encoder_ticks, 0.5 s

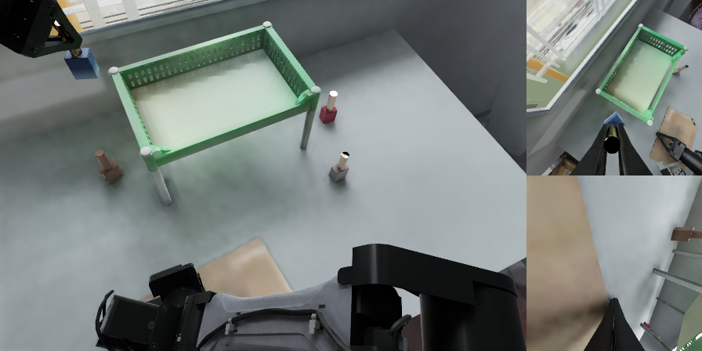R joints 77 121 71 -14 37 -40, 194 100 12, 65 18 -73, 70 24 68, 0. L joints -8 104 119 -72 17 24, 424 203 306, 46 -36 -81, -60 -80 1, 14. Camera 21 -6 629, 50 -6 -86, -7 -100 3
2926,3428,2851,1886,2472,1597,0,1961,3229,3399,1230,2246,2316,14

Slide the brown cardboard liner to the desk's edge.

3014,3372,2769,1827,2469,1732,0,1961,3229,3399,1230,2246,2316,0
